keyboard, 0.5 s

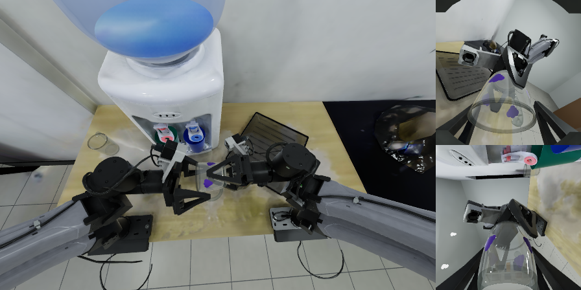R -2 345 73, -100 4 -7, 4 100 -4, 67. L -22 352 61, 100 6 3, 6 -55 -83, 91. Camera 563, 3 91 42, 100 -3 0

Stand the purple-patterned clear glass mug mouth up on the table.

R> a1 s1 x22 L> f1 x46
